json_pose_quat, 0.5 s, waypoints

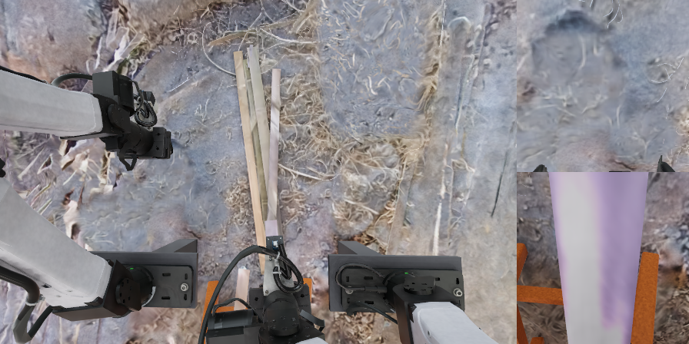R -28 -22 299, -3 3 -100, 9 -100 -3, 20. L 270 267 210, -3 0 -100, 0 -100 0, 59. Camera 156 -14 865, 9 5 -99, 0 -100 -5
{"right": {"position": [-0.028, -0.022, 0.299], "rotation": [0.015, -0.999, -0.045, 0.016], "gripper": 0.020}, "left": {"position": [0.270, 0.267, 0.210], "rotation": [0.001, -1.000, -0.001, 0.013], "gripper": 0.059}}

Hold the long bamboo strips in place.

{"right": {"position": [-0.070, -0.027, 0.279], "rotation": [-0.007, -1.000, 0.008, 0.016], "gripper": 0.000}, "left": {"rotation": [0.000, -1.000, -0.001, 0.014], "gripper": 0.060}}
